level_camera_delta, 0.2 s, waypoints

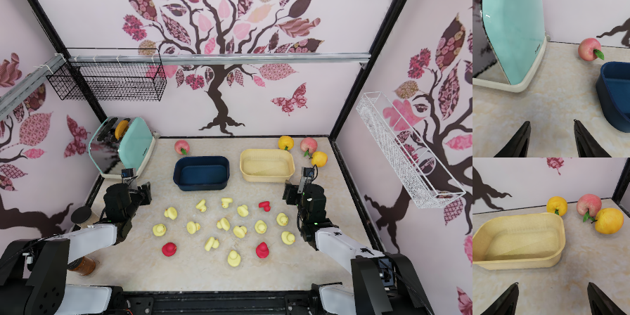R 227 673 442, 0 38 93, 100 9 -4, 74. L -372 695 450, -9 42 90, 99 -3 11, 49. Camera 796, 0 76 65, 100 0 0

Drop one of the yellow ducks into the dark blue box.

R482506415450535517499 L552488539460506493491
